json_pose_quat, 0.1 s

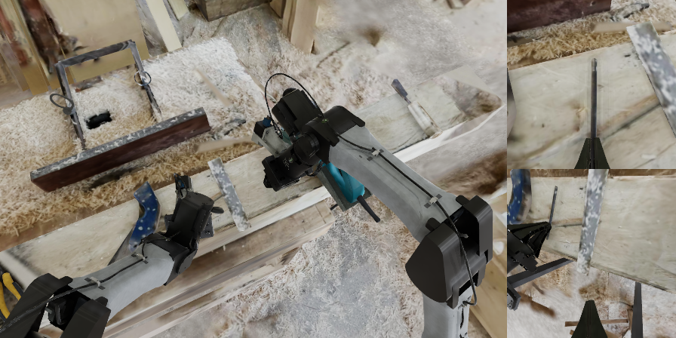R 368 -10 131, -1 47 -88, 47 -78 -42, 0. L 351 173 18, 64 2 -77, 7 -100 3, 5. Camera 64 43 806, 45 -3 -89, -7 -100 0
{"right": {"position": [0.368, -0.010, 0.131], "rotation": [0.235, -0.941, -0.239, -0.053], "gripper": 0.000}, "left": {"position": [0.351, 0.173, 0.018], "rotation": [0.003, 0.939, 0.038, 0.343], "gripper": 0.005}}

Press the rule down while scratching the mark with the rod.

{"left": {"gripper": 0.000}}
